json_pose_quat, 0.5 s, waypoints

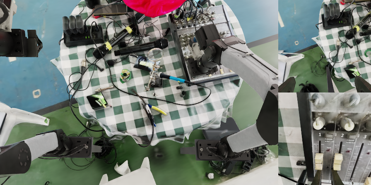R 304 -201 67, 10 8 -99, 27 -96 -5, 16. L 272 356 312, 46 0 -89, 2 -100 1, 92. Camera -13 22 803, 29 0 -96, 2 -100 0
{"right": {"position": [0.304, -0.201, 0.067], "rotation": [0.032, -0.989, -0.136, -0.056], "gripper": 0.016}, "left": {"position": [0.272, 0.356, 0.312], "rotation": [0.001, 0.971, 0.009, 0.238], "gripper": 0.092}}

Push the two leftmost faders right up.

{"right": {"position": [0.328, -0.197, 0.073], "rotation": [0.013, -0.990, -0.113, -0.078], "gripper": 0.017}}
